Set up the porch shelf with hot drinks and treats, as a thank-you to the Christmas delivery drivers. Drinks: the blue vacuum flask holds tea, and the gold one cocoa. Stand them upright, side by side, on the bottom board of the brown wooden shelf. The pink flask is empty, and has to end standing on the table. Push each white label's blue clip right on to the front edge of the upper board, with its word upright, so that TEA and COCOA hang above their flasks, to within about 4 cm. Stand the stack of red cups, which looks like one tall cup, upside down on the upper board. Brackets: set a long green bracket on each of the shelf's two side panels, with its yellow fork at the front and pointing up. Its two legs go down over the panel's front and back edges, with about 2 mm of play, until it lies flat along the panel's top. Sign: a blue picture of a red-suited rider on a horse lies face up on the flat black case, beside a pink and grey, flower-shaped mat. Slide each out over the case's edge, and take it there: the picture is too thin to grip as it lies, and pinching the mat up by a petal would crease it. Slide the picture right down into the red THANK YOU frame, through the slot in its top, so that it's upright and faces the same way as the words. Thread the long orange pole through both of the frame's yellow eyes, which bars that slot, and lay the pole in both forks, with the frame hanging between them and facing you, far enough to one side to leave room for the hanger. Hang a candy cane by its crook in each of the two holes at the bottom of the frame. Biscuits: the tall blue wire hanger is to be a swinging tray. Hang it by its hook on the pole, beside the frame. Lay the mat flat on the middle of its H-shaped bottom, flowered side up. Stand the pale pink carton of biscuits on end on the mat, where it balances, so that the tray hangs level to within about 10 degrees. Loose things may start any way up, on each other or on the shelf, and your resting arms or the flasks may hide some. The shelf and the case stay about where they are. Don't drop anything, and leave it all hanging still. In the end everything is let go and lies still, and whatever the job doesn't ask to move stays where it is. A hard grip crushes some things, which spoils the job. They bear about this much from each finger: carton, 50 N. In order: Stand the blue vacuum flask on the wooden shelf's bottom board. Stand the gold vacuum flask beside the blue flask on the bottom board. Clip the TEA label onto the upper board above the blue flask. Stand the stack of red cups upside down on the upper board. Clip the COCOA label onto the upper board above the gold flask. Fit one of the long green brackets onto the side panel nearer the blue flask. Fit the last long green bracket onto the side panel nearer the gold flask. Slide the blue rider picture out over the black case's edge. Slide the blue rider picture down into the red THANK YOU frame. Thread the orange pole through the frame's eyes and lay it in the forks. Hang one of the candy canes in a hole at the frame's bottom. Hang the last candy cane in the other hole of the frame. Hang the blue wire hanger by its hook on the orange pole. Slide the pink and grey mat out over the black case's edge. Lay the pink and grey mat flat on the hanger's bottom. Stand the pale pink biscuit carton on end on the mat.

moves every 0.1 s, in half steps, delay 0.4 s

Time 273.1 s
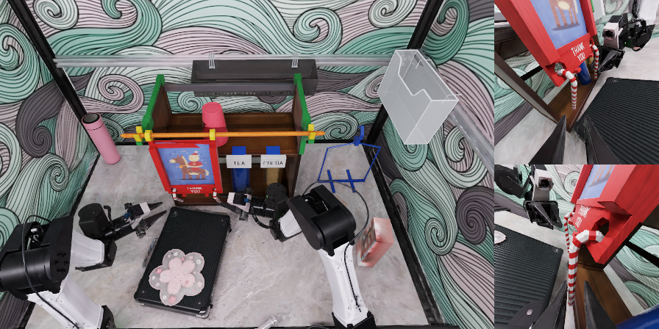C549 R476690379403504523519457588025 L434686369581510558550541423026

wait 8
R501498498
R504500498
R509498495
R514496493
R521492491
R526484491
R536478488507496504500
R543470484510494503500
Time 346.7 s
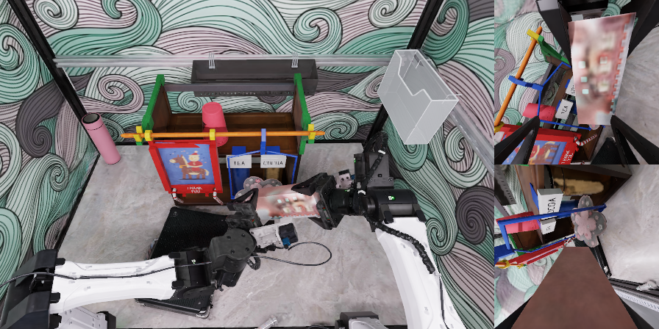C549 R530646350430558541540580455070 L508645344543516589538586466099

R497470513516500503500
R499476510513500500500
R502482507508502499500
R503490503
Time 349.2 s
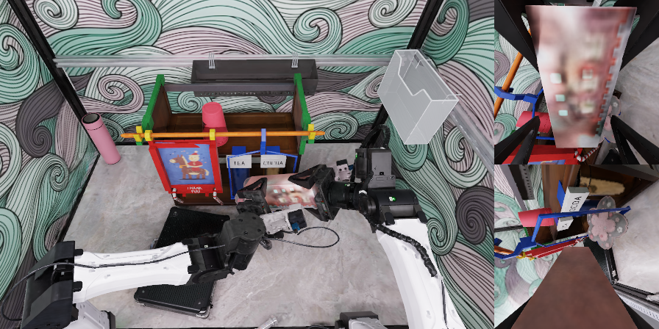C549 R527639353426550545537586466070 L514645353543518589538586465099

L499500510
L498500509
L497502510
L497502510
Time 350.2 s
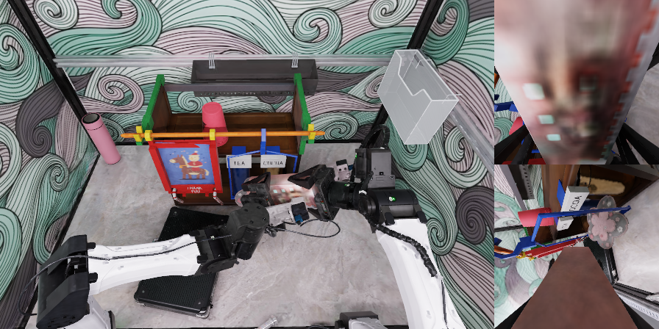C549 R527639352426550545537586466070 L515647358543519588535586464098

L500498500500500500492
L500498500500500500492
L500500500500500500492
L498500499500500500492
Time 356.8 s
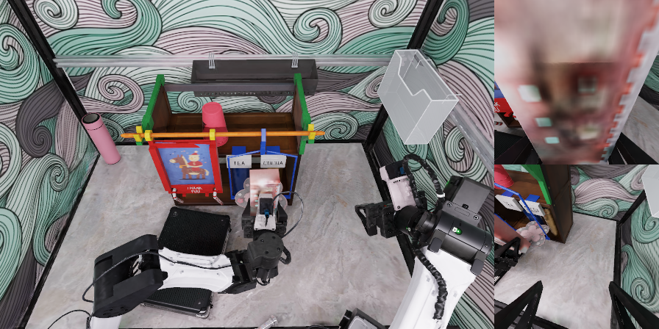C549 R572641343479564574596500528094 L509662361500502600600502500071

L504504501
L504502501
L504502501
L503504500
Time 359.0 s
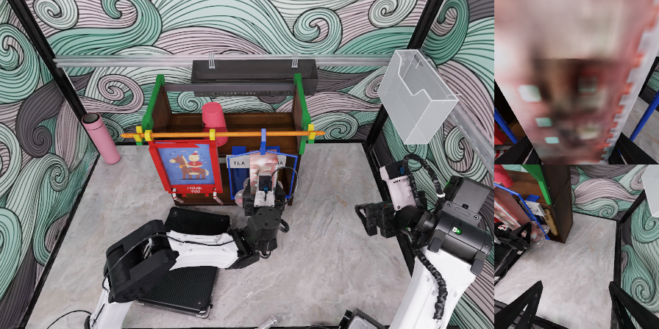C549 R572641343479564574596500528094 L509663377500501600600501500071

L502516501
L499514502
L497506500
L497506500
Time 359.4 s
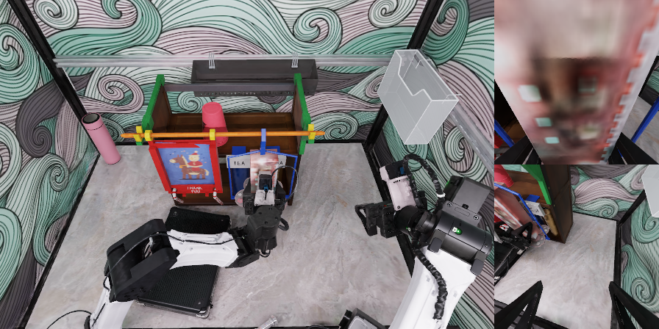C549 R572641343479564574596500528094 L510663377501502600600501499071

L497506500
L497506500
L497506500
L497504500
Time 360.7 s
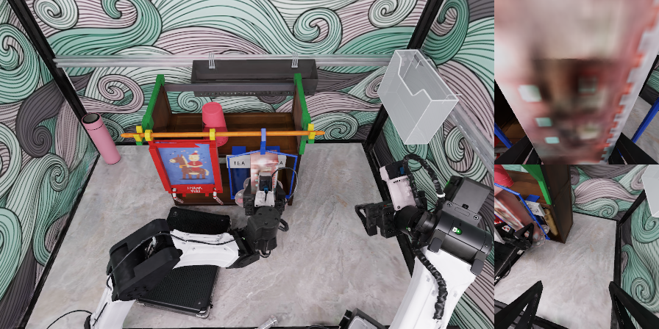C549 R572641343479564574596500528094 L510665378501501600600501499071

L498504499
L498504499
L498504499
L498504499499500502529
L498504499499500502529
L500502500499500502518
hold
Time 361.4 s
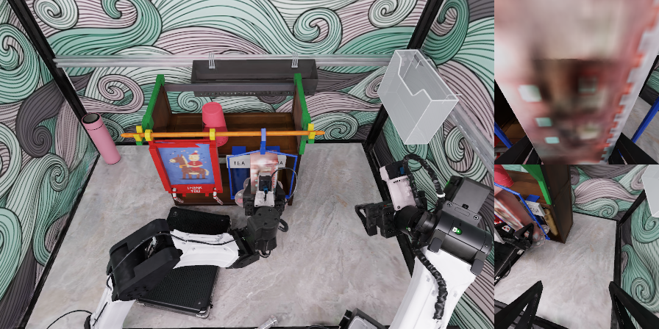C549 R572641343479564574596500528094 L510665378501501600600500499071

hold
L502496501
L502494501
L502494501
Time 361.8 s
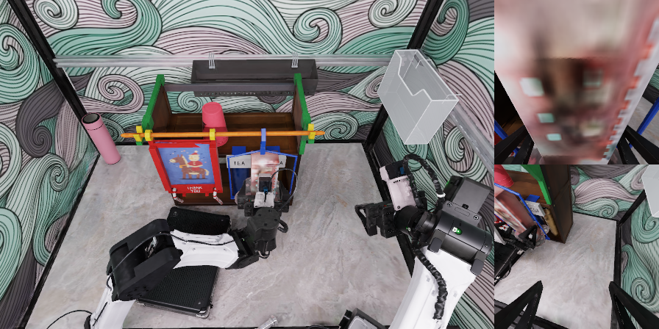C549 R572641343479564574596500528094 L510666377501502600600502499099

L502494501
L502494501
L502494501
L502494501
L502494501
L502494501
L500496500
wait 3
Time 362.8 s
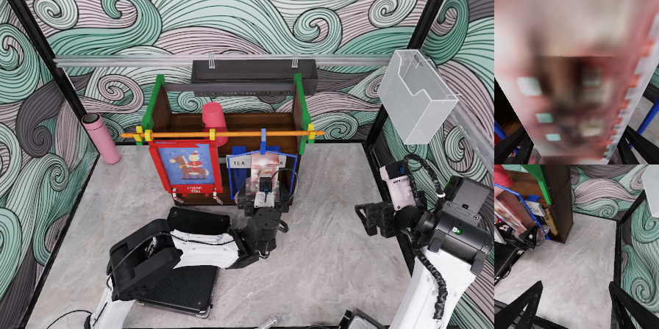C549 R572641343479564574596500528094 L510666377501502600600502499099

L500498497
L501498493
L500498484
L499498476
L499498467
L497498461
L496494455
L495488454503498497500
L490486453504496495500
L486488452504494495500
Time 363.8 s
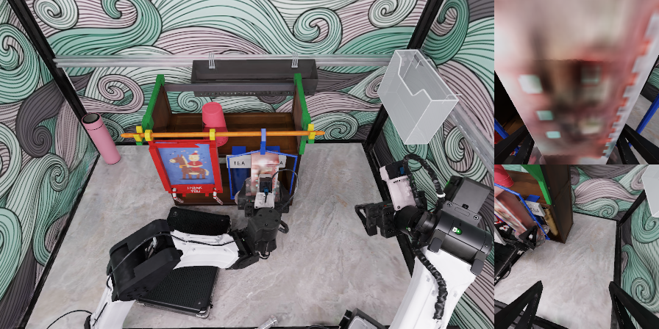C549 R572641343479564574596500528094 L510666376501503600600503499099

L485494443500494497500
L486496436498494496500
L479494425494500498500
L472496419490504499500
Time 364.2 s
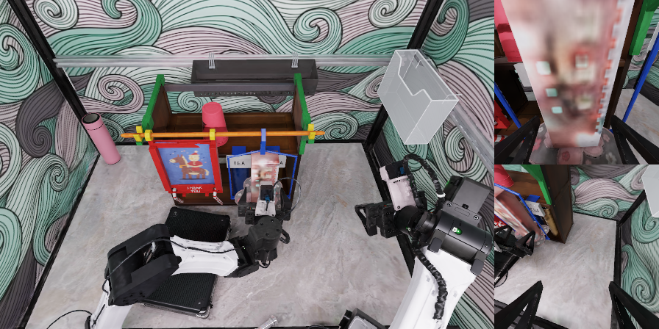C549 R572641343479564574596500528094 L510667371501502600600503499099

L441488414489508504500
L417478415486508507500
L392480420487506510500
L381482424485506511500
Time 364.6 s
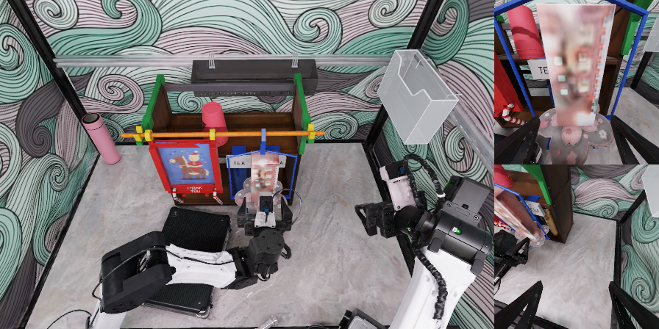C549 R572641343479564574596500528094 L509666362501504600600501499099

L385486429488508511500
L393490434491508508500
L422494450495508506500
L446498462497506503500
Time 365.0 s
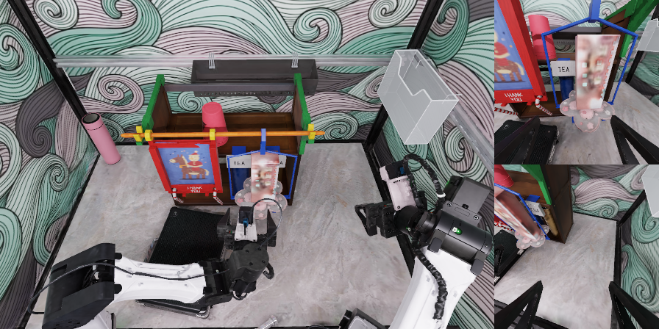C549 R572641343479564574596500528094 L497660349507509599600500493099

L472512477498504506500
L486520486498502509500
L494522492498502509500
L494520492498502509500
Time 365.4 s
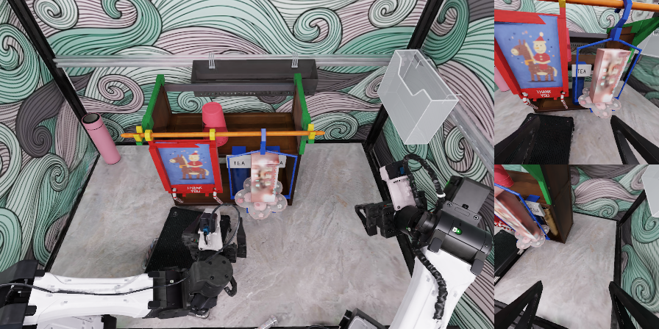C549 R572641343479564574596500528094 L482653340511512599599496489099

L496518492498502509500
L496516492499502507500
L496512492499502507500
L497508495
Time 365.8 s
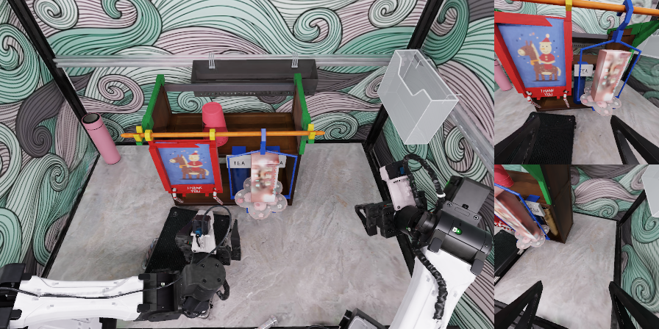C549 R572641343479564574596500528094 L480653339512512599599496488099

hold
hold
hold
hold
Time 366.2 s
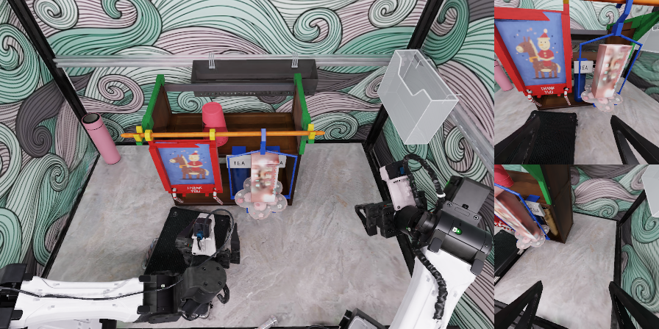C549 R572641343479564574596500528094 L479655338512514598599499487099

hold
hold
hold
hold
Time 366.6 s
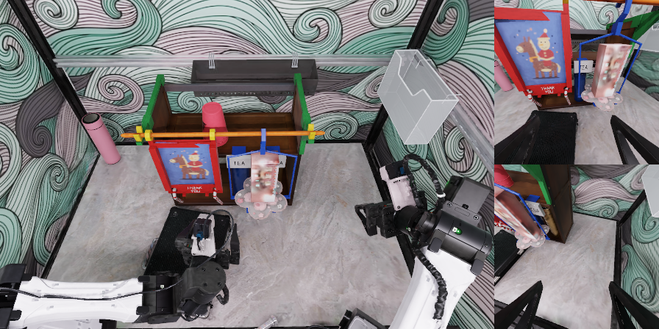C549 R572641343479564574596500528094 L479655338513514598599500487099

hold
hold
hold
hold
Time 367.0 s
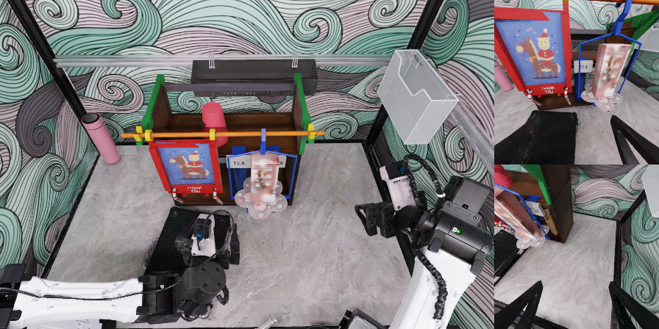C549 R572641343479564574596500528094 L479655338513514598599500487099

hold
hold
hold
hold
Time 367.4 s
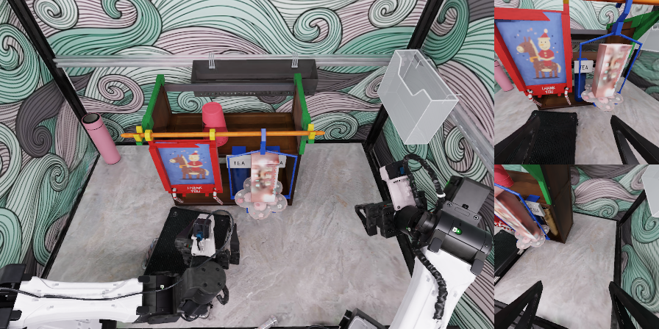C549 R572641343479564574596500528094 L479655338512514598599500487099

done
